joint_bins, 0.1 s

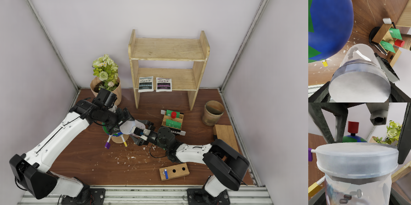R joints 49 90 36 50 -10 -28, 280 56 184, 52 84 -13, 79 -42 46, 77. L joints -29 83 85 -65 19 -60, 272 96 238, 22 -49 -84, 38 -75 54, 86. Camera -125 -42 883, 64 0 -77, 0 -100 0

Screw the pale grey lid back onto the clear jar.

128 128 128 126 130 128 173 128 128 128 128 128 152 189
